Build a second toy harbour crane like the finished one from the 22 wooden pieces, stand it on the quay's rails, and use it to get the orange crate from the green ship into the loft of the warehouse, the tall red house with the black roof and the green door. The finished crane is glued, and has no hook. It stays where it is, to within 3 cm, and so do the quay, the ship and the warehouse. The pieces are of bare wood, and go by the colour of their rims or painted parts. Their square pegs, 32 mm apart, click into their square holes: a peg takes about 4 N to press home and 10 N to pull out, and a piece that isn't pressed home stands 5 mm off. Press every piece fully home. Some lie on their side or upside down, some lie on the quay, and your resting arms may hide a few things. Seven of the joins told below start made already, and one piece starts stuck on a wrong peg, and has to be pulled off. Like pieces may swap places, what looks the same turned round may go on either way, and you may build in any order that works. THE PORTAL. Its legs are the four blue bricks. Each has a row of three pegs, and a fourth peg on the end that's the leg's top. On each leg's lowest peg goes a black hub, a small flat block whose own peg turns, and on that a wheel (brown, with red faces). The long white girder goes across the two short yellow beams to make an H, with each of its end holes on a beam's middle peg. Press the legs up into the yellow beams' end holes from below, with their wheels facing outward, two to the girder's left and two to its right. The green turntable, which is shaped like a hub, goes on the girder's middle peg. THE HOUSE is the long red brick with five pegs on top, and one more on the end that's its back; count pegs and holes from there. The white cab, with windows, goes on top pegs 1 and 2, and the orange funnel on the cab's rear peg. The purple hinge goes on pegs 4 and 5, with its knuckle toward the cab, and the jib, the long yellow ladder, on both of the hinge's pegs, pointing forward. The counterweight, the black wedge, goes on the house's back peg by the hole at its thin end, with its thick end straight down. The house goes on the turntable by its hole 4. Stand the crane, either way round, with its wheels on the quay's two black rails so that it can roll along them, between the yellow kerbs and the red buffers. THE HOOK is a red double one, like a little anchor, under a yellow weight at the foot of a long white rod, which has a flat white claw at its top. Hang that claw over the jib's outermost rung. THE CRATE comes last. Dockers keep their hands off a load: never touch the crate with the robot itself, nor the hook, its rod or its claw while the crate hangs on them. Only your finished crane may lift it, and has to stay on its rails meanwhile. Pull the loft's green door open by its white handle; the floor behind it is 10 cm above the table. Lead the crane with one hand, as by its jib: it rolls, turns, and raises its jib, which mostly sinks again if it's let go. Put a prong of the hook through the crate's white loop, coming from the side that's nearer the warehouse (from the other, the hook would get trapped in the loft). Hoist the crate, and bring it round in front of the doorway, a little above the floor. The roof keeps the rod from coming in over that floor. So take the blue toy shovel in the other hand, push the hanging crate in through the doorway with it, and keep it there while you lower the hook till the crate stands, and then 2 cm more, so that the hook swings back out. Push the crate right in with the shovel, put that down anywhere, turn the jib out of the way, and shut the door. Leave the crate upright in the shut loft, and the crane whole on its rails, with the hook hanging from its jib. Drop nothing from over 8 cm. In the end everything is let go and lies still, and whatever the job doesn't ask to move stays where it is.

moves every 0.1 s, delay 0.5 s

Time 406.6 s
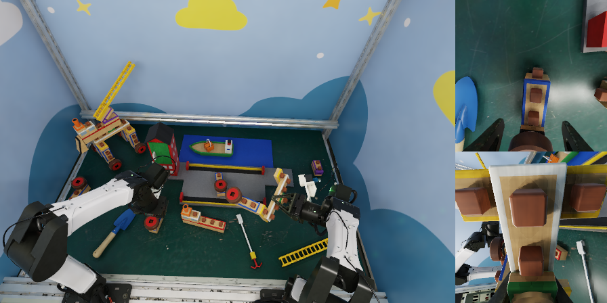C551 R544681340417528549538592511031 L443714345502599515599500487062

L498503509
L498503508
L499502506
L499501504
L499501504
L499501504
L499501503
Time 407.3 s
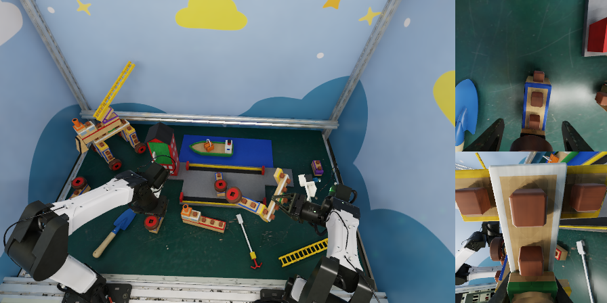C551 R544681340417528549538592511031 L443715346502599516599500488062

L499501503
L499501503
L499501503
L499501503
L500501503
L500501502
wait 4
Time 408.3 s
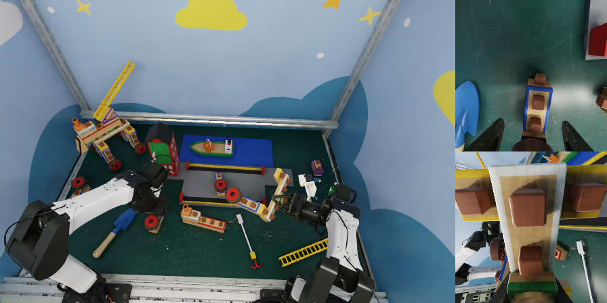C551 R544681340417528549538592511031 L442715347501599516599500489062

L501506502500504500500
L502512503500507499500
L502519504499509499500
L503520503499510499500
L505515503499509498500
L506512503500507497500
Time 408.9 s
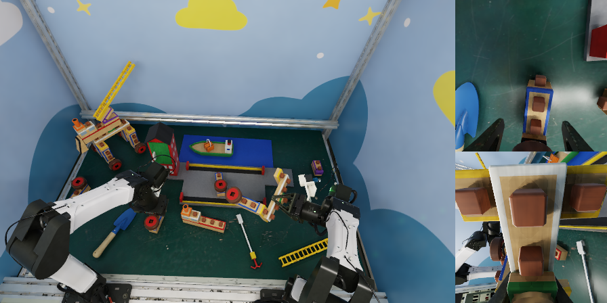C551 R544681340417528549538592511031 L442715347501599517599501489062

L506510502500505497500
L505511501500504498500
L505510500500503498500
L505509500500503498500
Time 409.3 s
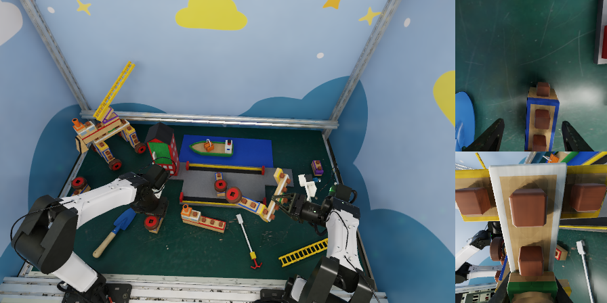C551 R544681340417528549538592511031 L442720348501599516599502484062

L505509500500503498500
L505509501499503498500
L504507500499503498500
L504504499499503498500
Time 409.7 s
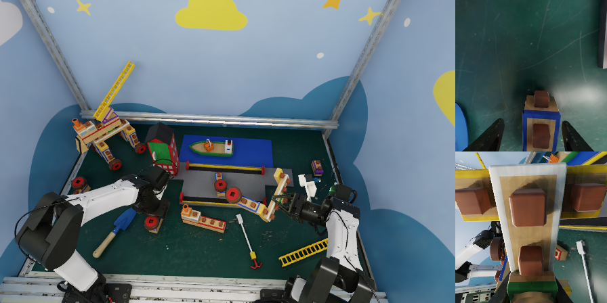C551 R544681340417528549538592511031 L442724349502599516598501482062

L504501498499503498500
L503501498499503499500
L503501497499503499500
L503501497499503499500
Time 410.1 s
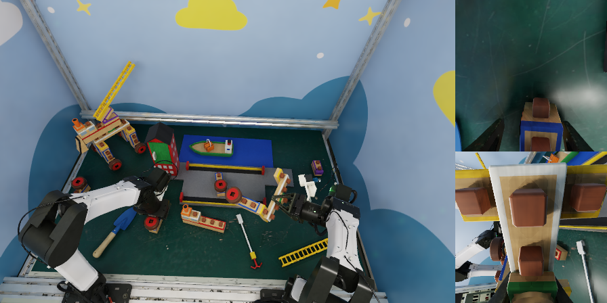C551 R544681340417528549538592511031 L443726350502599516598501482062

L503501497499503499500
L503501497499503499500
L503501497499503499500
L503501497499503499500
L503501497
L502501498
L501501498
L501501498
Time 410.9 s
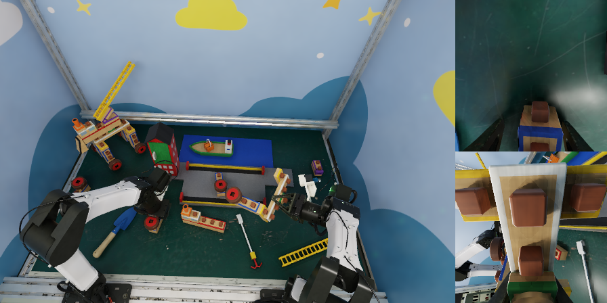C551 R544681340417528549538592511031 L443727350503599517598501481062

L501501498
L501501498
L501501498
L501501498
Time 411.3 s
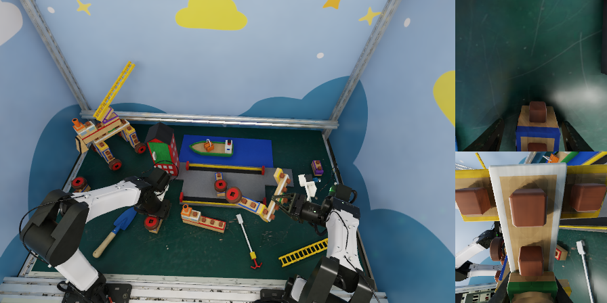C551 R544681340417528549538592511031 L443727350504599516598500480062

L501501498
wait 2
L500501499499500500460
L499501499499500500460
L496502498499499502460
L494503495498499503469
L494503495498499503469
L494503495498499503469
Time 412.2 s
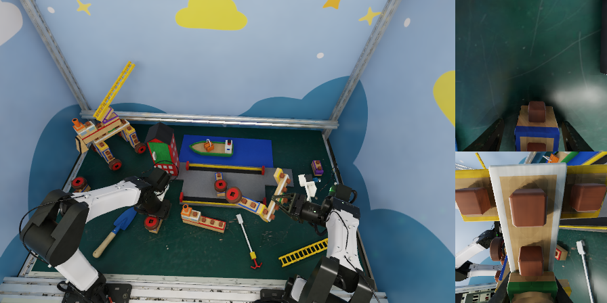C551 R544681340417528549538592511031 L444727350505599517598499479052

L494503495498499503490
L494503495498499503490
L494503495498499503490
L494503495498500503490
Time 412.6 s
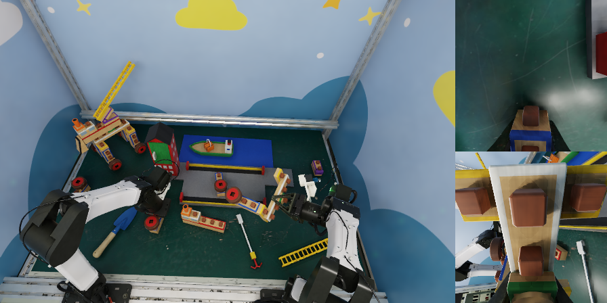C551 R544681340417528549538592511031 L445726351507598517598497479031

L494503495498500503490
L494503495498500503490
L494503495498500503490
L494503495498500503490
L494503495498499503490
L495503496
L495503496
L495503496
L495502496
L495503496
L495502496
L495503496
L495503496
L495503496
R489501497498496498490 L495489496
R477501493496491496490 L495476496
R467502490495487494490 L496461496499500501490
R464503489494487491490 L503447502503501496490
R467503491494488490490 L509436510507501492490
R468503493496489489490 L513430514511502487490
R469502496497489488490 L513430512511503484490
R468501497499490488490 L512433507511504483490
R480499502501494490490 L513447508510504485490
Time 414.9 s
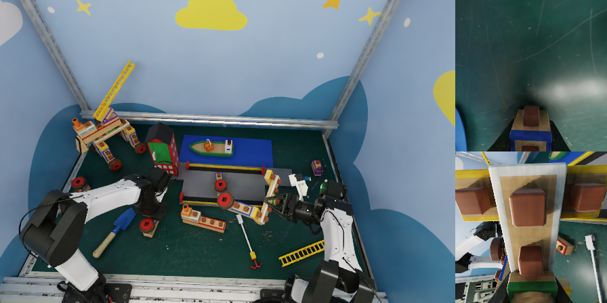C551 R536681338413530538537592512031 L441724346499600509598503479031

R477500502501494491490 L515450507511507483490
R472500501502493490490 L515451506513509481490
R462500498503490490490 L515446505515510479490
R459500499503491490490 L516446505519512479490
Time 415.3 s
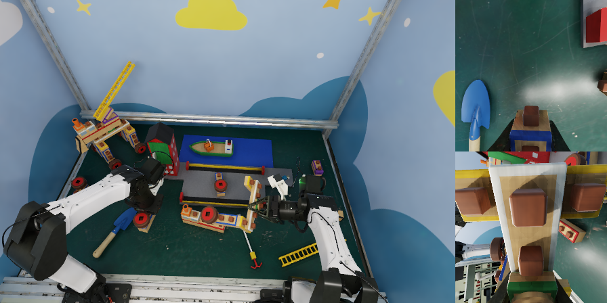C551 R524682333410538520541590513031 L440709346503599512598500478031

R460501503504494490490 L516451504519513480490
R460500505505495491490 L516457504519515481490
R472498510506499493490 L515467506516512484490
R471497511506501495490 L514472506517513486490
